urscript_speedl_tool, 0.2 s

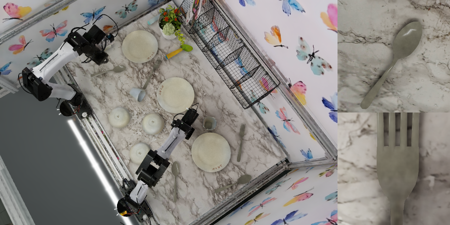R 78 1423 247, 9 98 15, 85 0 -53, 33. L -327 1257 581, 17 97 17, 71 0 -70, 43. Camera 1445, 0 97 23, 100 0 0

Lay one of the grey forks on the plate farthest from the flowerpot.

speedl(in_tool([-0.001, -0.001, 0.007, 0.00, 0.00, 0.00]), a=5) # right
rq_move(167) # right
speedl(in_tool([0.000, 0.000, 0.000, 0.00, 0.00, 0.00]), a=5) # left
rq_move(135) # left
